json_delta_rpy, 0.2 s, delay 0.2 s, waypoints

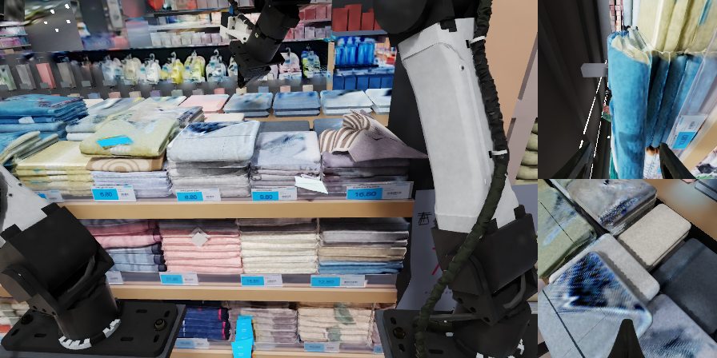R 438 90 224, 46 51 -73, 74 -67 0, 0. L 259 660 112, 98 20 -5, -5 -1 -100, 61. Camera -258 -29 347, 89 9 -45, 8 -100 -5

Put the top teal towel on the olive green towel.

{"right": {"position": {"x": -0.1, "y": 0.2, "z": 0.1}, "rotation": {"roll": -0.1, "pitch": 0.2, "yaw": -0.5}}, "left": {"position": {"x": 23.2, "y": 5.0, "z": -1.0}, "rotation": {"roll": -0.8, "pitch": 0.9, "yaw": -0.4}, "grip": 0.66}}
